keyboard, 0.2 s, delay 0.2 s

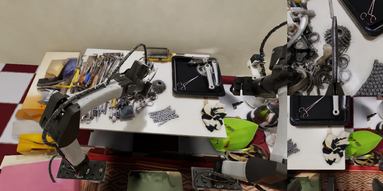R 391 537 373, 2 89 45, 100 1 -7, 93. L 15 689 502, 36 76 54, 84 0 -55, 5. Camera 842, 1 84 54, 100 -1 0

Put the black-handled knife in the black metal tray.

L> d50 f4 w16 i2 e5 l1 x5
